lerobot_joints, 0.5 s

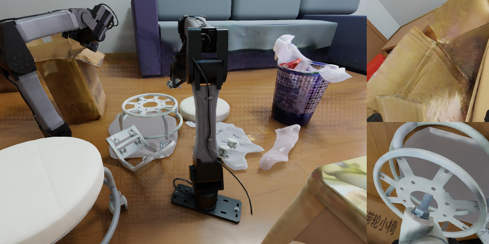R joints 26 107 115 -76 -19 83, 353 -45 235, 15 45 -88, -78 -49 -39, 41. L joints -9 82 92 -57 -78 -14, 317 398 394, 30 94 -15, 77 -33 -54, 91. Camera -361 -340 488, 81 29 -50, 34 -94 0
{"right_j1.pos": 25.8, "right_j2.pos": 107.4, "right_j3.pos": 115.0, "right_j4.pos": -76.0, "right_j5.pos": -19.2, "right_j6.pos": 83.3, "right_grip.pos": 45, "left_j1.pos": -9.4, "left_j2.pos": 82.0, "left_j3.pos": 91.9, "left_j4.pos": -56.7, "left_j5.pos": -77.7, "left_j6.pos": -13.7, "left_grip.pos": 99}

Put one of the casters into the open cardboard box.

{"right_j1.pos": 26.2, "right_j2.pos": 105.9, "right_j3.pos": 115.1, "right_j4.pos": -74.2, "right_j5.pos": -20.0, "right_j6.pos": 83.9, "right_grip.pos": 27, "left_j1.pos": -7.6, "left_j2.pos": 82.8, "left_j3.pos": 93.1, "left_j4.pos": -59.1, "left_j5.pos": -77.8, "left_j6.pos": -15.2, "left_grip.pos": 100}
